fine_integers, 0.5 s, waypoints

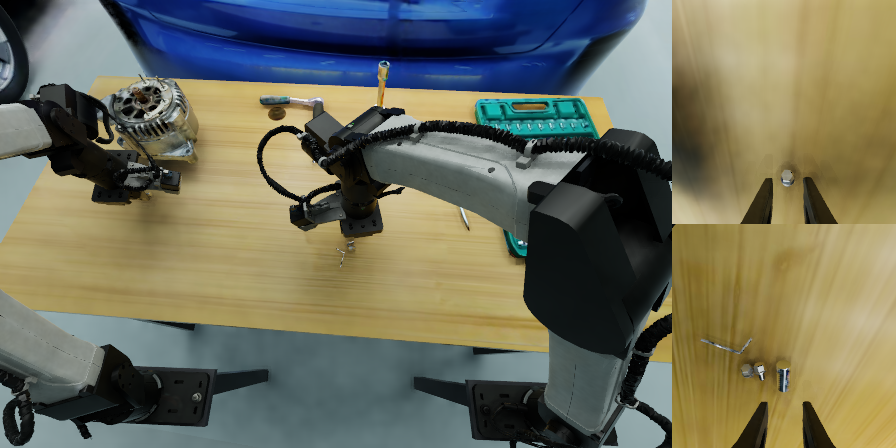R 295 -24 39, 0 0 -100, 98 18 0, 26. L 368 419 21, 17 1 -99, -99 0 -17, 21. Camera 57 -3 575, 41 3 -91, 4 -100 -2
29545,-2392,3851,20136,24106,-74,2571,36777,41862,2126,-21302,21251,-1704,2140

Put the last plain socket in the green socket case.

29401,-2454,2207,18159,25632,-135,2460,36772,41874,2132,-21299,21249,-1693,2217
